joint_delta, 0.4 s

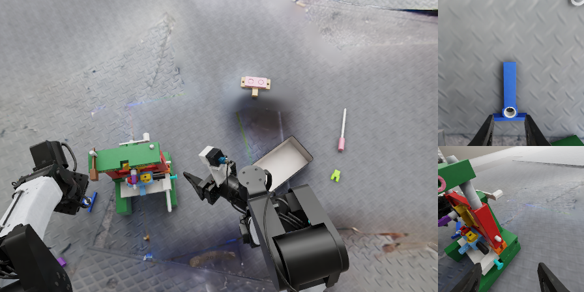R joints -2 117 26 71 -38 -1, 395 -72 149, 76 59 -27, 56 -81 -19, 63. L joints 8 130 85 -35 -12 -53, 436 266 62, 13 23 -96, 88 -47 1, 36. Camera 165 -64 875, 34 -10 -93, -29 -96 0

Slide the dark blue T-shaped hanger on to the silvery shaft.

R500500500500500500499 L500535487552488502501
